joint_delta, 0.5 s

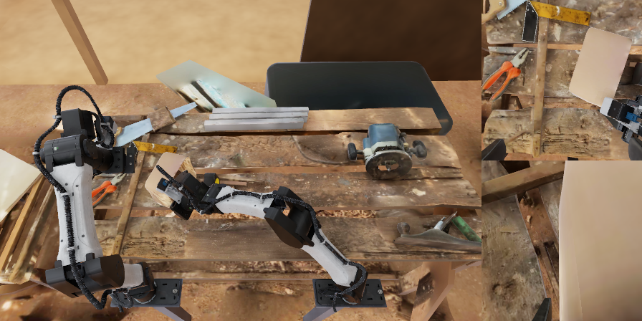R joints 62 137 106 -14 -6 -3, 273 252 58, 23 67 -70, 93 -36 -4, 24. L joints 14 77 98 -83 6 10, 278 361 310, 48 0 -88, 3 -100 1, 94. Camera -179 4 990, 56 2 -83, 0 -100 -2

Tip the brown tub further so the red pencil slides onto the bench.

R501491507541504491501
